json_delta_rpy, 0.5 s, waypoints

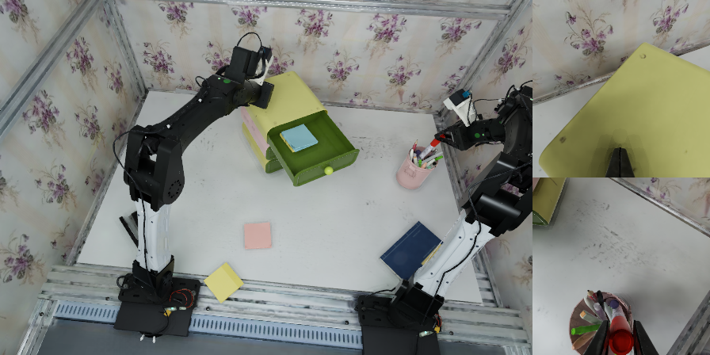R 457 -429 192, 49 47 -73, 64 -77 -6, 18. L 530 89 239, 74 -30 -61, -37 -93 -1, 0. Camera -196 28 875, 56 3 -83, 9 -100 2

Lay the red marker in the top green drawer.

{"right": {"position": {"x": -4.1, "y": -1.4, "z": 14.6}, "rotation": {"roll": -1.4, "pitch": -0.9, "yaw": -1.0}, "grip": 0.15}, "left": {"position": {"x": -3.9, "y": -0.4, "z": -12.8}, "rotation": {"roll": 0.6, "pitch": 2.3, "yaw": 0.0}, "grip": 0.01}}
